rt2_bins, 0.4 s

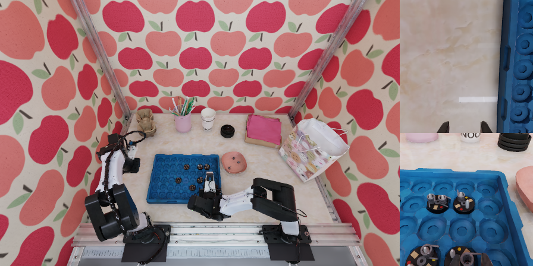R 233 28 40, 93 -1 -38, 0 -100 2, 16. L 258 395 113, 24 0 -97, -2 -100 0, 26. Camera -128 80 875, 63 0 -78, 0 -100 0

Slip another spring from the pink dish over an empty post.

0 128 128 128 128 128 128 229 128 128 128 128 128 128 183
